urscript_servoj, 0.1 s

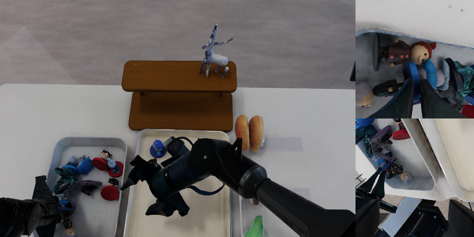R joints 44 112 -87 47 51 47, 247 113 153, -12 69 -72, -49 -67 -56, 68. L joints 0 74 -28 9 28 -111, 239 325 62, 34 8 -94, 91 23 35, 7. Camera 5 -12 866, 52 7 -85, 6 -100 -4
servoj([0.7759, 1.9506, -1.5127, 0.8118, 0.8962, 0.8221]) # right
rq_move(81) # right
servoj([-0.0012, 1.2923, -0.4911, 0.1583, 0.4956, -1.9344]) # left
rq_move(236) # left

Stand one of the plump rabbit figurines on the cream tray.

servoj([0.7587, 1.9632, -1.5479, 0.8120, 0.9431, 0.8339]) # right
rq_move(79) # right
servoj([-0.0006, 1.2762, -0.5040, 0.1528, 0.5099, -1.9284]) # left
rq_move(255) # left
